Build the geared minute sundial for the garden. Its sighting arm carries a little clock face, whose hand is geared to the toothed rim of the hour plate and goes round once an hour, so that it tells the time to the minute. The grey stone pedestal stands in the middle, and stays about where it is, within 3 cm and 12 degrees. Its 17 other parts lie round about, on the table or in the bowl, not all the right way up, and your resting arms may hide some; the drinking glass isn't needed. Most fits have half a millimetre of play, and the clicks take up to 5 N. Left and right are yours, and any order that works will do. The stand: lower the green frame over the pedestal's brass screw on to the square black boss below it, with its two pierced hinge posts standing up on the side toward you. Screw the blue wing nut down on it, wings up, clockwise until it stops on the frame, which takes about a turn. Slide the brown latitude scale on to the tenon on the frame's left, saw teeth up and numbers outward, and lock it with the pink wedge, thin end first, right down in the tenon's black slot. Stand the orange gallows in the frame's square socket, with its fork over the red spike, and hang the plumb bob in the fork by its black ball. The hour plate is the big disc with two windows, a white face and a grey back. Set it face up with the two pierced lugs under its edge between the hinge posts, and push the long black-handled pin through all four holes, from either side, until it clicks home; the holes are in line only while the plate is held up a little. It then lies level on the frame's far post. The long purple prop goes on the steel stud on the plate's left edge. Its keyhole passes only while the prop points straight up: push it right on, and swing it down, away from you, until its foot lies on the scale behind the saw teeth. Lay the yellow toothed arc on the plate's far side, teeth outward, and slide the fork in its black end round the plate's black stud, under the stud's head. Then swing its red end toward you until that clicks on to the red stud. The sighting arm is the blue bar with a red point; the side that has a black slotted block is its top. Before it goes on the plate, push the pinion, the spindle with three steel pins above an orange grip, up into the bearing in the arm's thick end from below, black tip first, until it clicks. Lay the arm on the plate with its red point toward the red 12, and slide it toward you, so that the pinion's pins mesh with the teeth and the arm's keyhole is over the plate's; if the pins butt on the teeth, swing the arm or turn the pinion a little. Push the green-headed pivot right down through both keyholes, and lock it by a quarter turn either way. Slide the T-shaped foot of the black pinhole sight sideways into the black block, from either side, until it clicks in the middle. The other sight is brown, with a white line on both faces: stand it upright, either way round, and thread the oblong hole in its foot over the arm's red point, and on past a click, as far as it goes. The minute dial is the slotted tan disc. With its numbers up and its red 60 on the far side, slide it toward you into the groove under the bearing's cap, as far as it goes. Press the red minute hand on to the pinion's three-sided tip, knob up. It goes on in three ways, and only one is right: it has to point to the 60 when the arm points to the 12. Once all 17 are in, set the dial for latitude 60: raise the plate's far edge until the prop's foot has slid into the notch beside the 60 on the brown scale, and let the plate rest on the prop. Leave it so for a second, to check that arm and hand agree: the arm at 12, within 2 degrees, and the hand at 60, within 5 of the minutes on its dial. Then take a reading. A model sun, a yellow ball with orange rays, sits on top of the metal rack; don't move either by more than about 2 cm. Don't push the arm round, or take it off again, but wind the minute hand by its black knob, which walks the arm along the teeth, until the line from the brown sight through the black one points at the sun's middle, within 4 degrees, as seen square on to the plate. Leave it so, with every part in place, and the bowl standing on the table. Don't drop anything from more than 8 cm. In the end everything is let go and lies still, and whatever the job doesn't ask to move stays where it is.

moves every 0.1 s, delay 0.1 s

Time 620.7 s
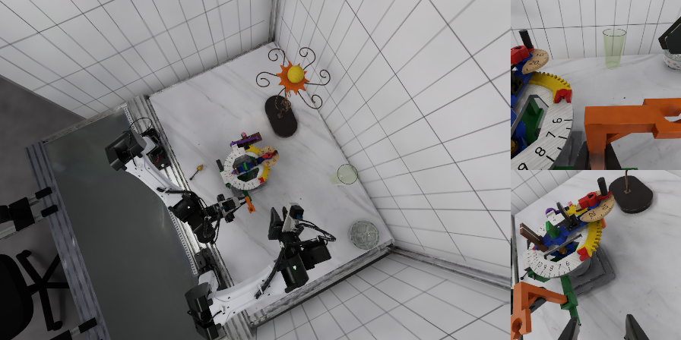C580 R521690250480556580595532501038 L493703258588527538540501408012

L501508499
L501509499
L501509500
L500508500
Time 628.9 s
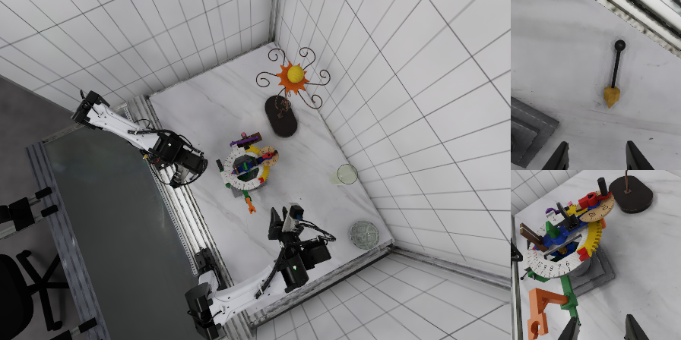C580 R521690250480556580595532501038 L439726293508600501417506555046

L490513504502509506500
L491512502501507506500
L493507500500505504500
L493506498498502504500
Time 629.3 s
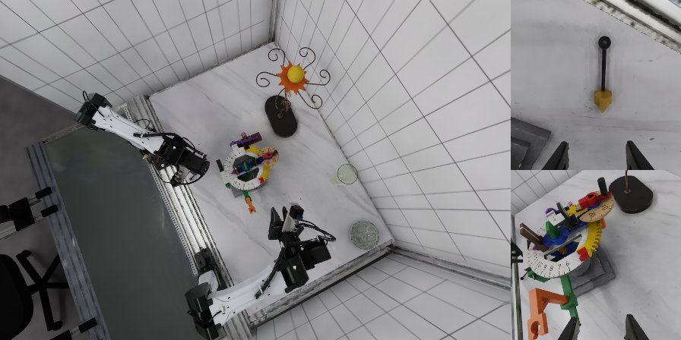C580 R521690250480556580595532501038 L438731295505600505421502561046

L493506497496500504500
L493505497495499505500
L491506497496500505500
L491506498496500506500
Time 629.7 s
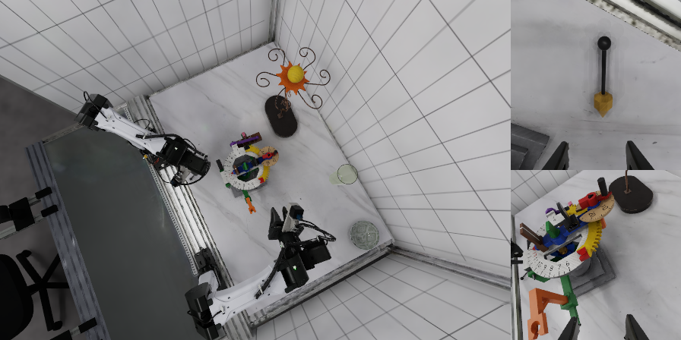C580 R521690250480556580595532501038 L439732295506600505421502561046

L490506498496500506500
L491503498496500505500
L491501497496500505500
L491500497496500504500
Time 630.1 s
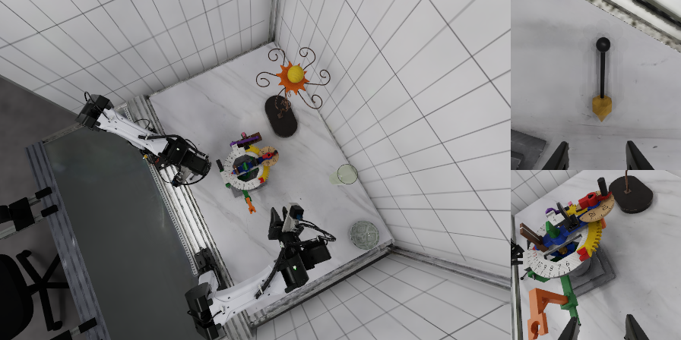C580 R521690250480556580595532501038 L439734295505600505420501560046

L491500497496500504500
L491500497496500505500
L491499497496500505500
L491499497496500505500
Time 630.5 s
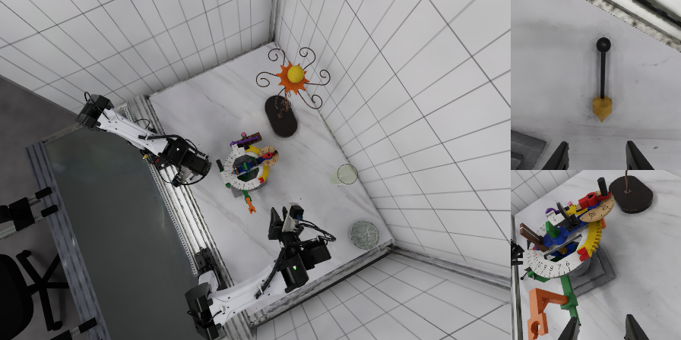C580 R521690250480556580595532501038 L439734295505600505420501560046

L491499497496500505500
L491499497496500505500
L491499497496500505500
L492499498497500504500
L493498499498500503500
L495498500
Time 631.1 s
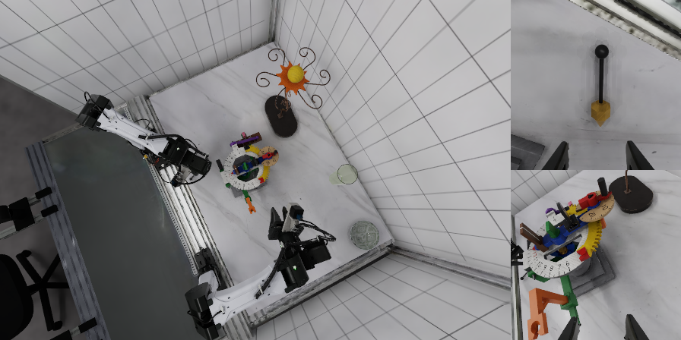C580 R521690250480556580595532501038 L437734294502600502420500560046

L496498500
L497498500
L497498501
L498498501
L498498501
L498498501
L498498501
L498498500
L498498500
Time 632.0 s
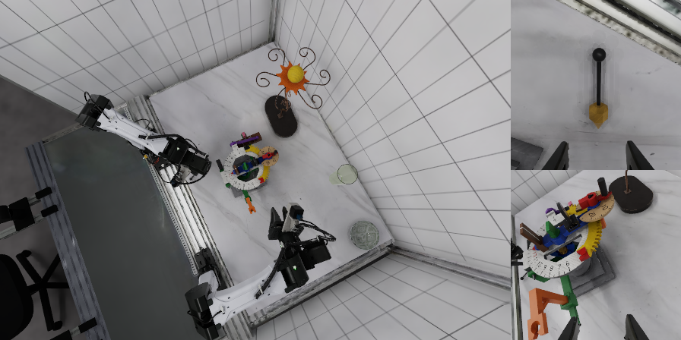C580 R521690250480556580595532501038 L437734294501600502420500560046

L499498500
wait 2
L502505497498501499500
L505511495497502497500
L505518496498502497500
L505520497498501498500
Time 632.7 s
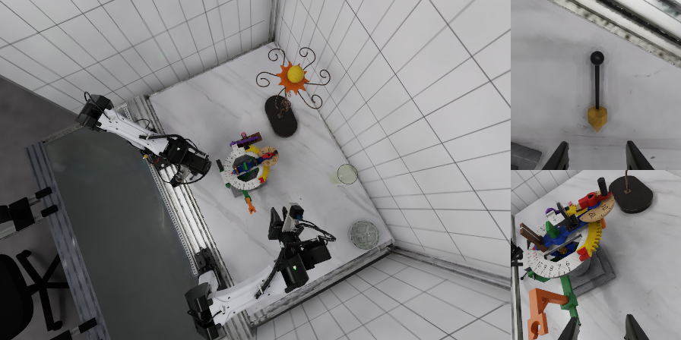C580 R521690250480556580595532501038 L436736294501600501421500561046

L506518497
L507514497
L505511497
L503511498
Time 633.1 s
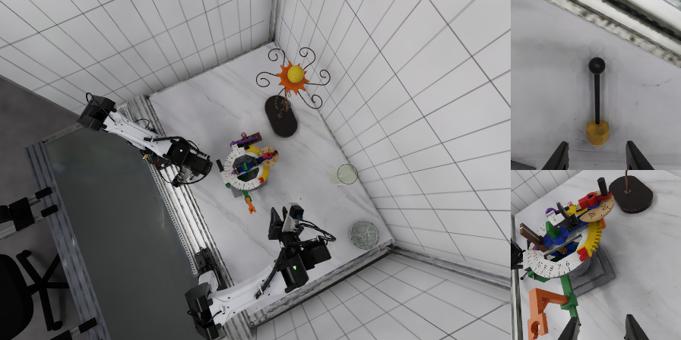C580 R521690250480556580595532501038 L437741294501600500421501561046

L501511499500500500500
L501510499
L501509499
L499509500501499501500
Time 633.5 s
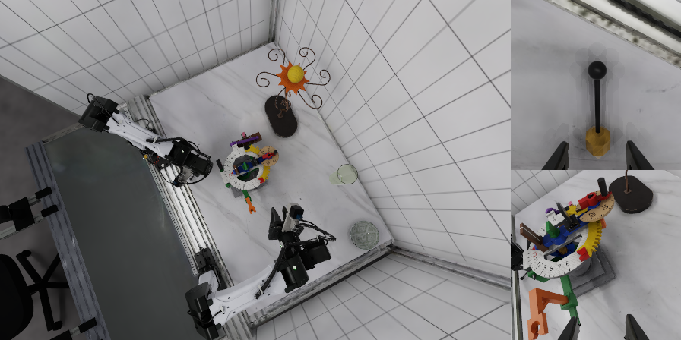C580 R521690250480556580595532501038 L436743294501600500421501561046

L499508500
L500506500
L501504499
L501503499
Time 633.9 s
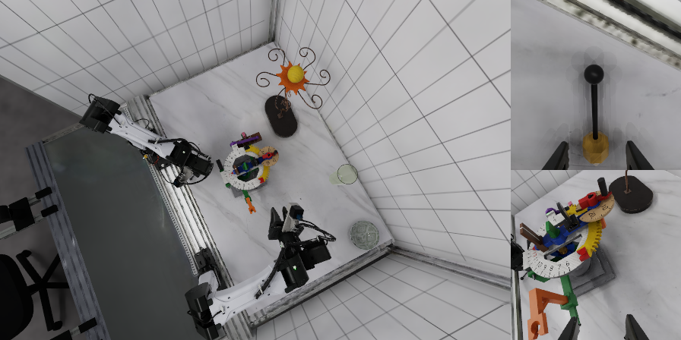C580 R521690250480556580595532501038 L436744294500600500421499561046

L501503499
L501503500
L501503499
L500503500
L500503500
L500503500
L500503500
L500503500
L500502500
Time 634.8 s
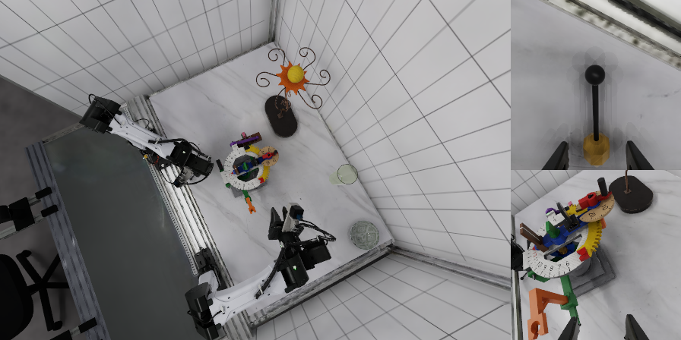C580 R521690250480556580595532501038 L436744294500600500421500561046

hold
L501501500500500499460
L501501500500500499460
L501501500500500499475
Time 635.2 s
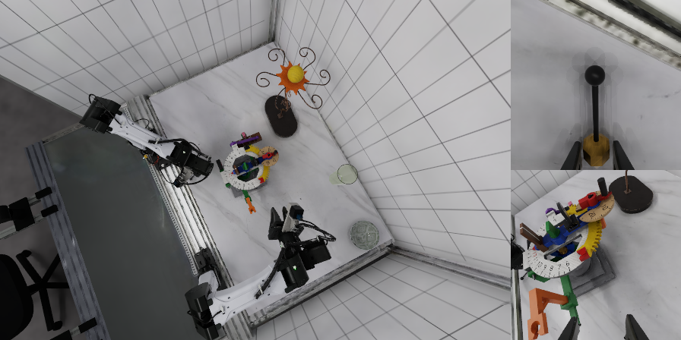C580 R521690250480556580595532501038 L436744294500600500421500561020

L500501500500500500481
L500501500500500500481
L500501500500500500481
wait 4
L497484500500499501490
L493466501500499503490
L500448492495494500490
L509435482489490496490
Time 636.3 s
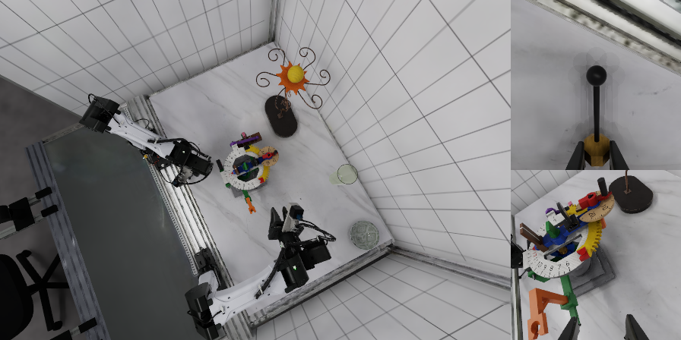C580 R521690250480556580595532501038 L436739294498600500420499560020

L516439473484486493490
L517449469482484493490
L519458466480484492490
L524460463479483490490
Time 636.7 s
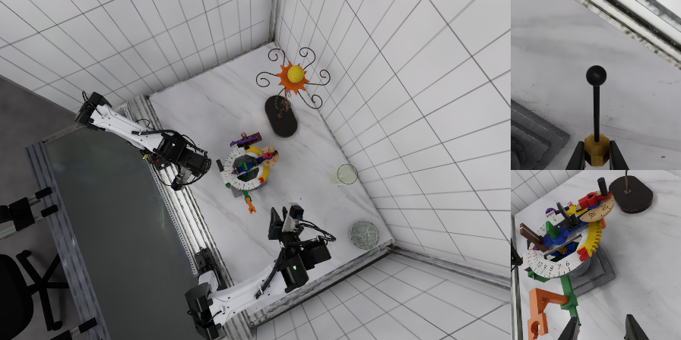C580 R521690250480556580595532501038 L442724286508599486413514547020

L529459460477483488490
L533457459475482486490
L534460460475481486490
L533463461474480487490
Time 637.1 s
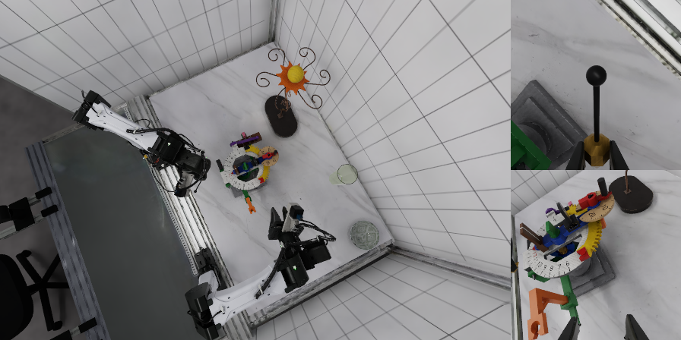C580 R521690250480556580595532501038 L448718277519594471408527528020

L535462462474480486490
L535462463474480486490
L536463466475480485490
L537463469475480485490
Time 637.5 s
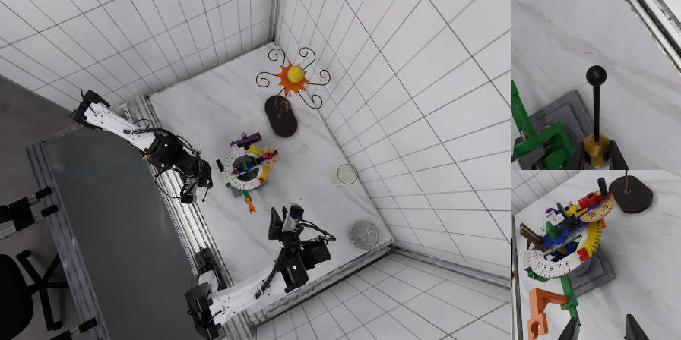C580 R521690250480556580595532501038 L456712269533585459408538504020

L538466469475479485490
L540467470475479485490
L540466470475479484490
L541465471475478483490
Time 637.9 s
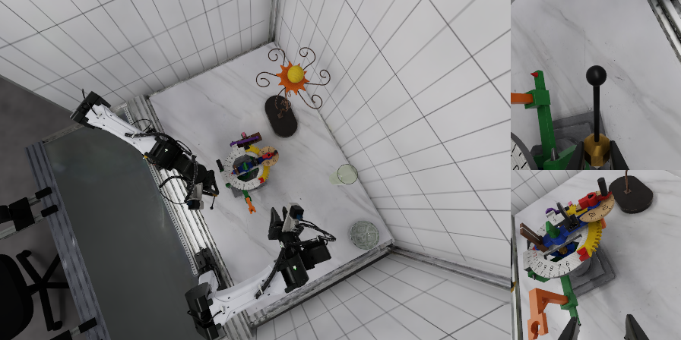C580 R521690250480556580595532501038 L464709261548573452412544480020

L541465472474478483490
L541464473473478483490
L541462475473477483490
L540460476472477482490
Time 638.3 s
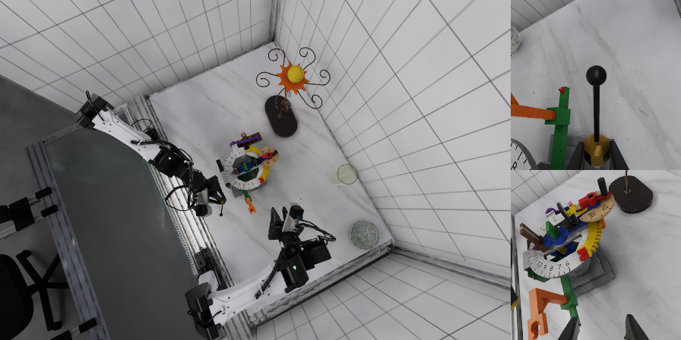C580 R521690250480556580595532501038 L472708254562560450422545456020

L538460478472477482490
L538461480471477482490
L538457481471477481490
L538452482470478480490
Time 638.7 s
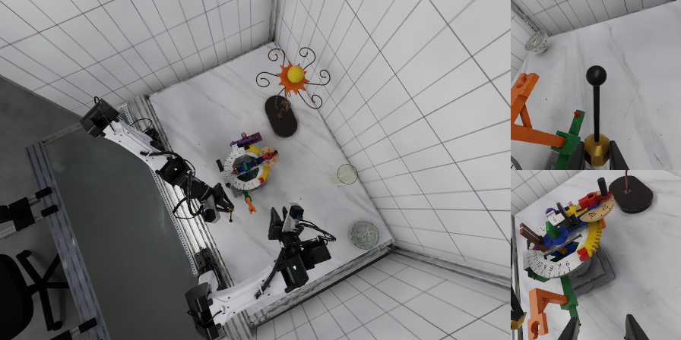C580 R521690250480556580595532501038 L480707247576545453436541435020

L536452483469478480490
L535453484468477480490
L535453486468477481490
L534453488468477480490
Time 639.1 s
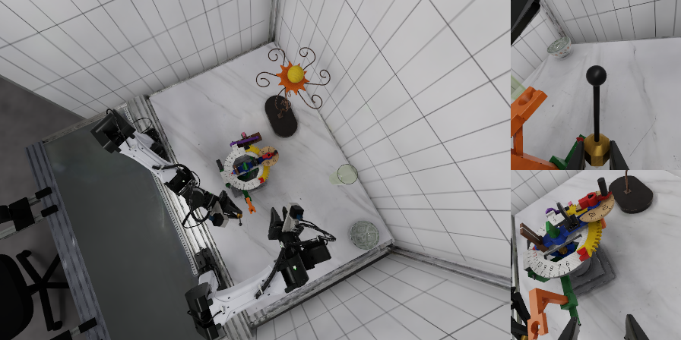C580 R521690250480556580595532501038 L488709241587531462452533419020

L532454491467477480490
L529458492468477481490
L526463494468478481490
L524466497468478481490
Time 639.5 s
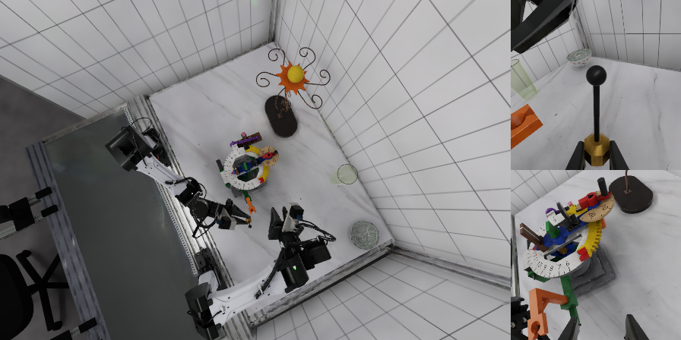C580 R521690250480556580595532501038 L496708237595516474472520406020

L517473507473482484490
L510478514478486487490
L505480517482489489490
L504483516485491490490
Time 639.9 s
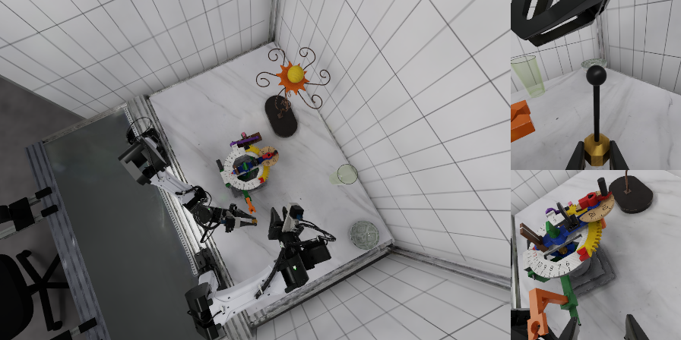C580 R521690250480556580595532501038 L500709238599505485485507401020

L502490514489493492490
L502493512491494494490
L502488511492496495490
L501484510493499495490
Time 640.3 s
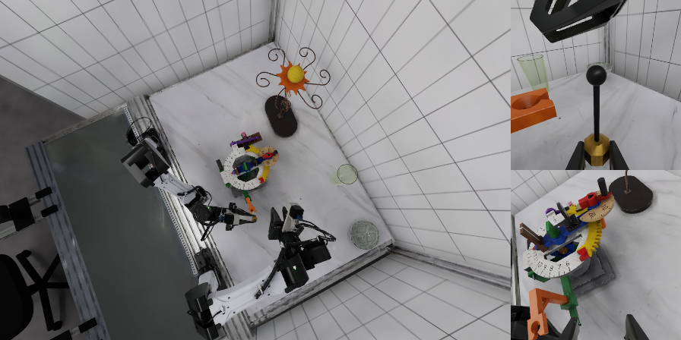C580 R521690250480556580595532501038 L500711240599503488488504401020

L501485511494499495490
L500484510494499495490
L500481508494499494490
L500478506493499494490
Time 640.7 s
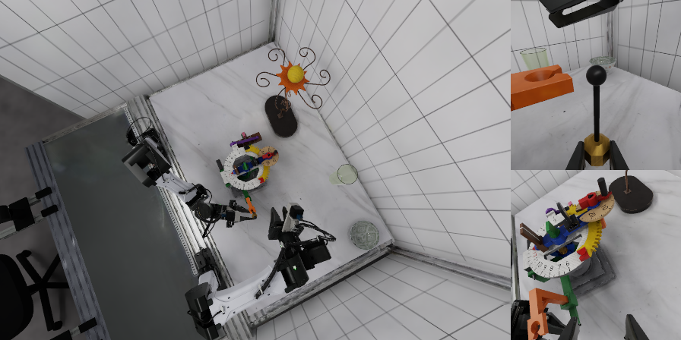C580 R521690250480556580595532501038 L500715243599506488488505401020

L501476504493499493490
L502473504492498493490
L502472503492498493490
L502473503492498493490
L502473503492498493490
L502472503492498493490
L502473503492498493490
L502472503493498493490
L502472503493498493490
L502473503493498493490
L502472503493498493490
L502472503493498493490
L502472503493498493490
L502473503493498493490
L502472503493498493490
L502473503493498493490
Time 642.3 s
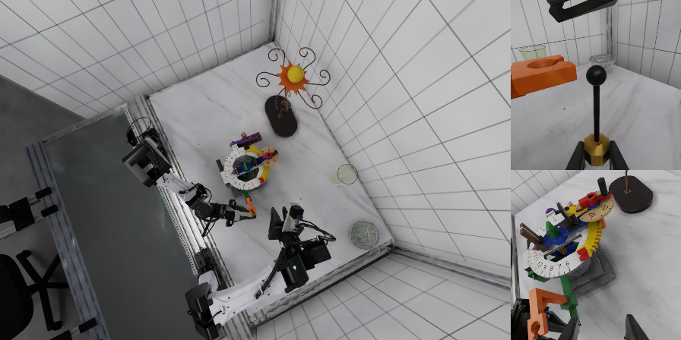C580 R521690250480556580595532501038 L499715243599507488487505401020

L502474503493498493490
L502474503493498493490
L502475503494498494490
L502476503494499494490
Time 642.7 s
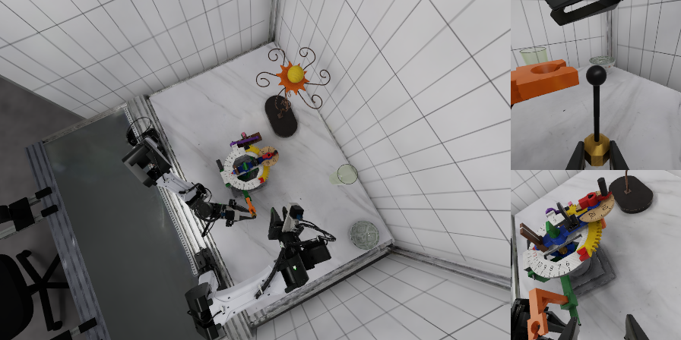C580 R521690250480556580595532501038 L499715243599506488487504401020

L502477503494499494490
L502477503494498494490
L502477503494498494490
L502477503494498494490
L502477503494498494490
L502477503494499494490
L502477503494499494490
L502477503494498495490
L502478502494498495490
L501478502495499495490
L501478502495499495490
L501478502495499495490
L501478502495499495490
L501478502495499495490
L501478502495499495490
L501479502495499495490
L501483502496499496490
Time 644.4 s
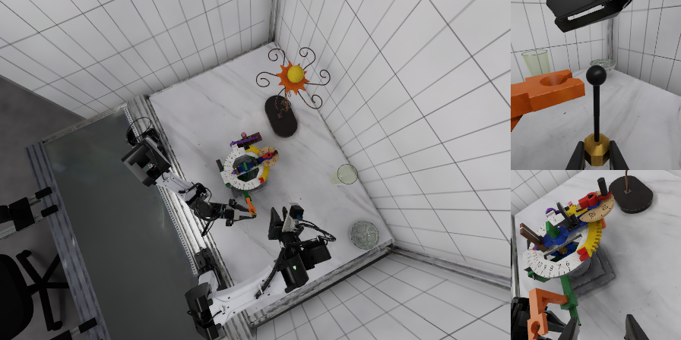C580 R521690250480556580595532501038 L499711243599503488488502401020

L502489502497499497490
L502495501
L501496501
L501497501
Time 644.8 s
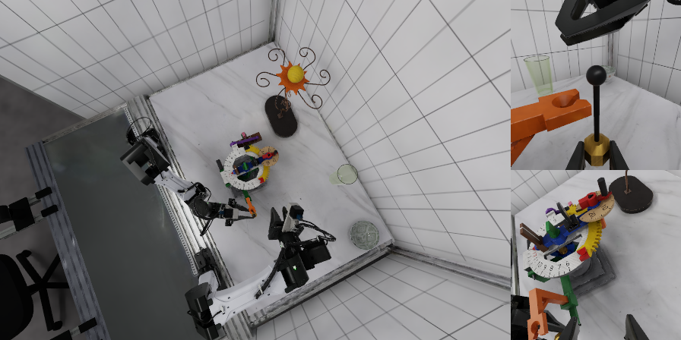C580 R521690250480556580595532501038 L500710244599501488488501401020

L501497500
L501497500
L501498501
L501497500
L501498500
L501498501
L501498501
L501498500
L501498500
L501498500
L501498500
L501498501
L501498500
L501498500
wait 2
L500502501501499501490
L499505502503500502490
L499507503504500504490
L498508504505500504490
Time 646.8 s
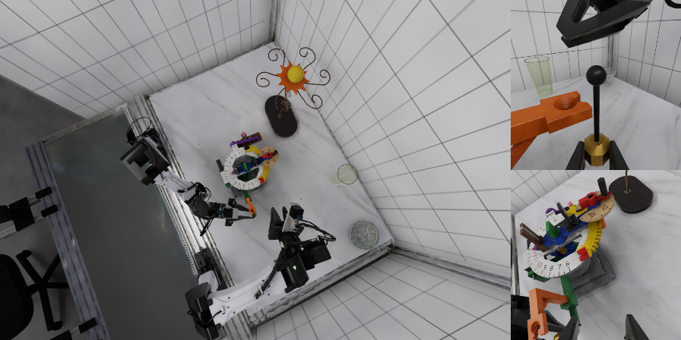C580 R521690250480556580595532501038 L500709244599501488488501401020

L498504504503500503490
L499501504501500501490
L499502503
L499504503
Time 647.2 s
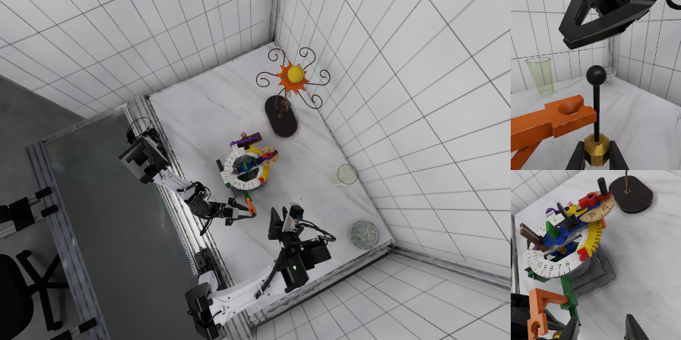C580 R521690250480556580595532501038 L500708244599501489489501401020

L498504502
L498504502
L498504501
L498503501
L498503501
L498503501
L498503501
L498503501
L499503501
L499503501
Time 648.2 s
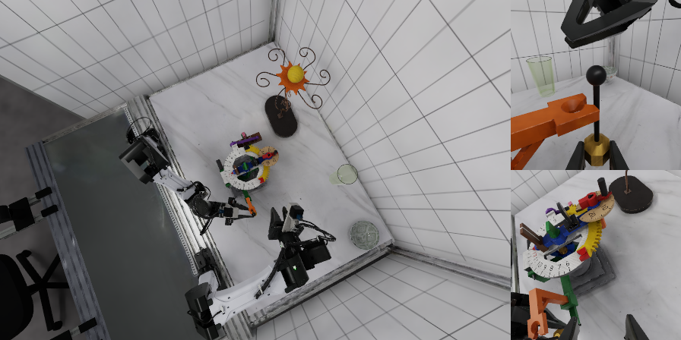C580 R521690250480556580595532501038 L499709245599501489489501401020

L499503500
L499502500
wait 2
L500502500
L500503500
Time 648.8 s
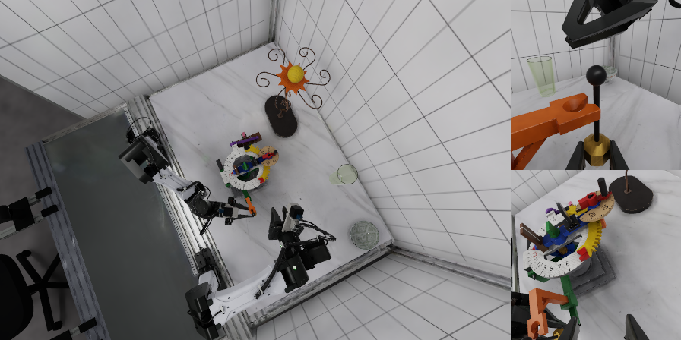C580 R521690250480556580595532501038 L499709245599502489489501401020

L500503500
L500503500
L500503500
L500503500
L500503500
L500502500
L500502500
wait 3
L500501499
L499501498
L499501498
L499501498
L499501498
L499501498
hold
L500501500501500501490
L500501501
L500499503501500500490
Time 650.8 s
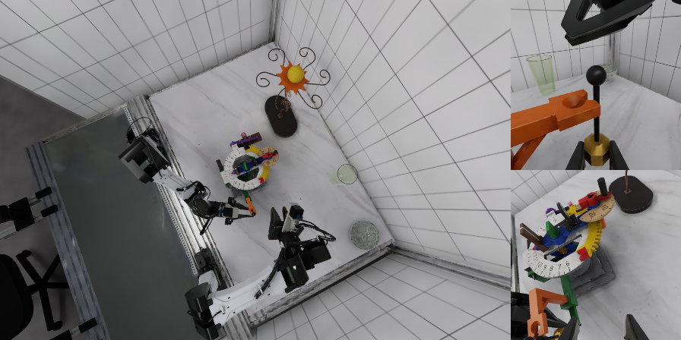C580 R521690250480556580595532501038 L499710245599503489489502401020

L499496504499501499490
L498494505
L499492506
L499491506498501497490
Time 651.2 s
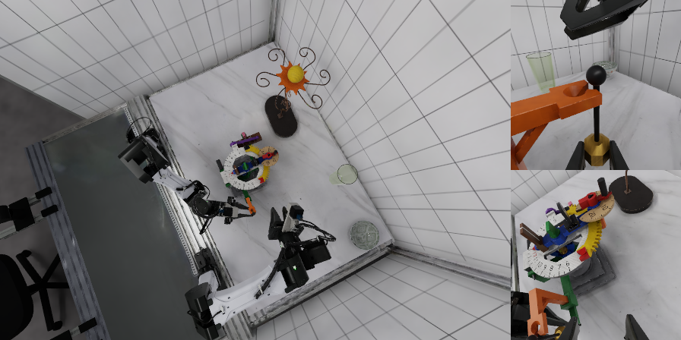C580 R521690250480556580595532501038 L498711246599504488488503401020

L499491506498500497490
L499492506498500497490
L499491507498500497490
L500493506498500497490
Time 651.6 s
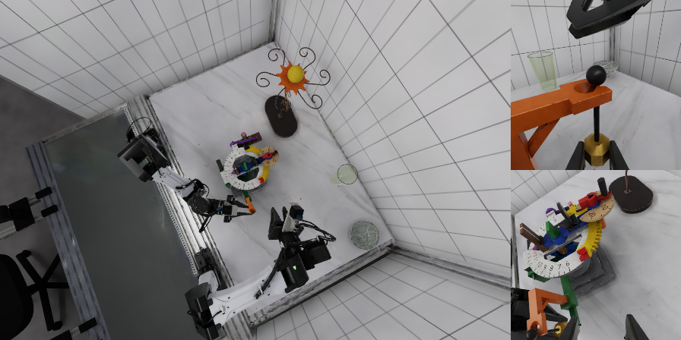C580 R521690250480556580595532501038 L498711247599504488488503401020

L500496504
L501499502499500498490
L501502501
L501503501
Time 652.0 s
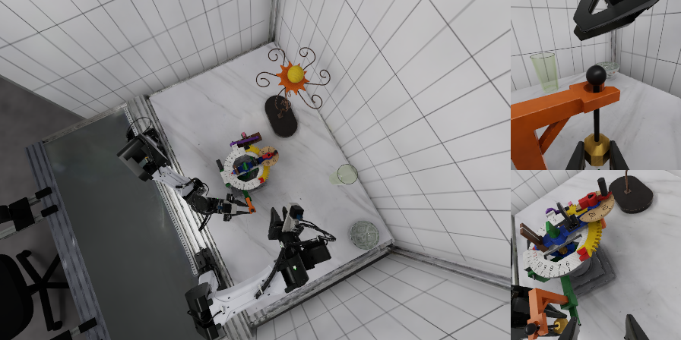C580 R521690250480556580595532501038 L498710248599503488488502401020

L501505500
L501508500
L501510500
L501512500
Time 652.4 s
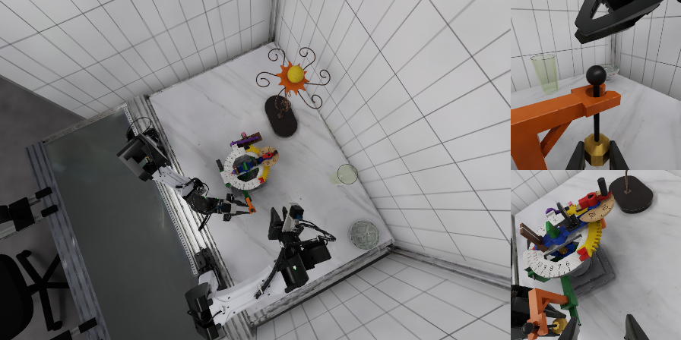C580 R521690250480556580595532501038 L498709248599501488488501401020

L501515500
L501517500502501502490
L501519500503501503490
L501520500503500503490
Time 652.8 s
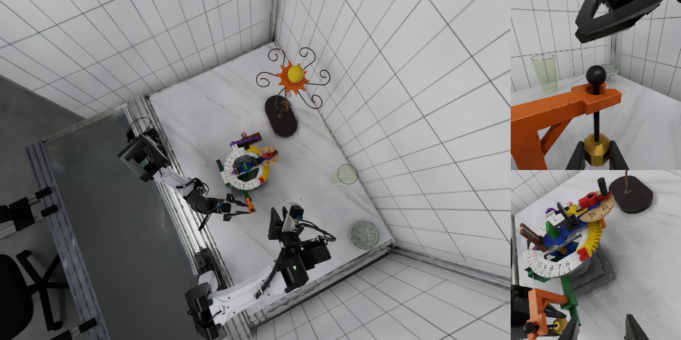C580 R521690250480556580595532501038 L497710248599501488488501401020

L501522501504500504490
L501525501505500505490
L500526501505500505490
L500527501505500506490
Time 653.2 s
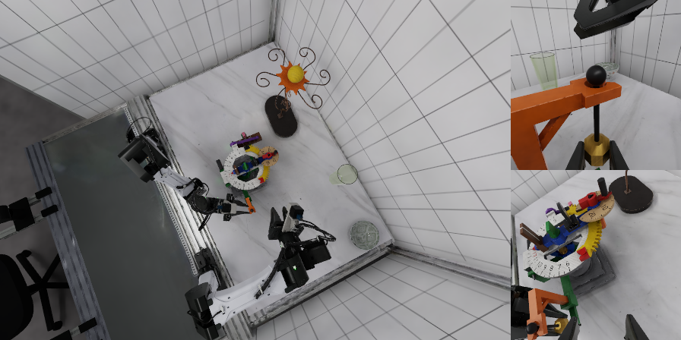C580 R521690250480556580595532501038 L497712248599503488488502401020

L500528502506500506490
L500530502506500506490
L499533502507500507490
L499535502508500508490
L499538503508500509490
L499540503509500509490
L498543503510500510490
L498546504510500511490
L497548504511500512490
L497551505512500513490
L500500500500500500490
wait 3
L500502500500500500520
L500502500500500500520
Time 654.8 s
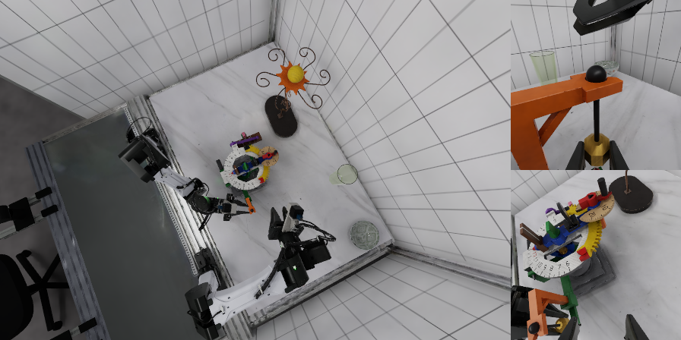C580 R521690250480556580595532501038 L497712248599503488488502401021

L500502500500500500517
hold
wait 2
R500503504495507500509 L487501500
R500506508490514500509 L473500501
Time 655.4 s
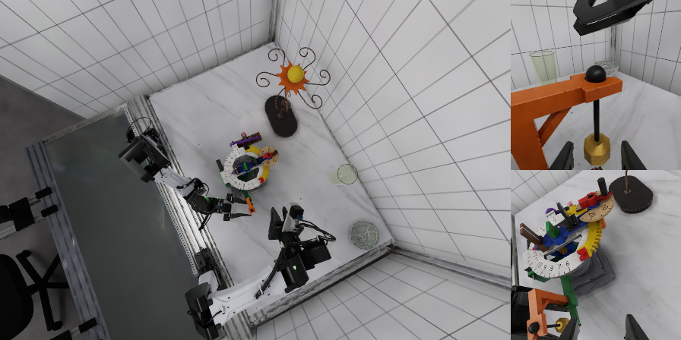C580 R522691250481556580595532500042 L497712248599503488488502401038

R496507511485520501505 L464495507501501505500
R496503513484523500500 L461486510502502509500
R498502511484525500500 L471472520500503510500
R501505509484526501500 L479471527499503512500
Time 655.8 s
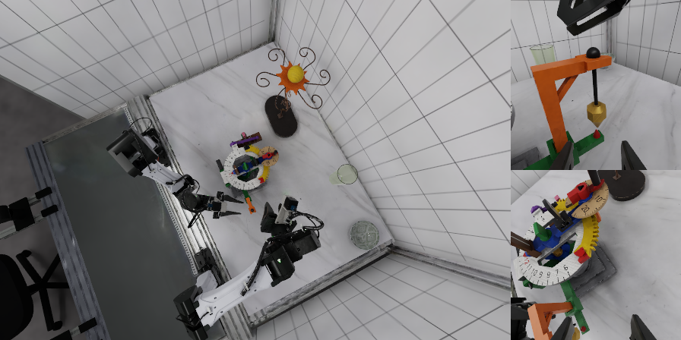C580 R516692255491568573593532481047 L485707251599508485484502401038

R504506505486523501500 L486487524501503513500
R503504505487523501500 L488497525502504516500
R501500505486524500500 L486503525502506518500
R500496505489521499500 L486504522502506517500
